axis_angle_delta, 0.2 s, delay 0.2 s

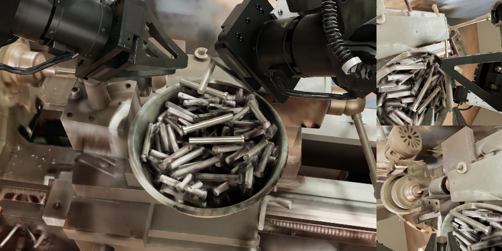R 303 -68 291, 54 55 -64, -24 -63 -74, 10. L 274 -14 310, 10 -80 -59, -28 -60 75, 19. Camera -65 -38 683, 56 1 -83, 0 -100 -2

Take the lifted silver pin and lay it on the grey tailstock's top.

right position: 3.1 -4.4 -1.6; rotation: -0.88 0.05 0.48 20.9; gripper: 0.0
left position: -1.4 0.5 -0.5; rotation: 0.63 -0.63 -0.44 21.8; gripper: 1.9
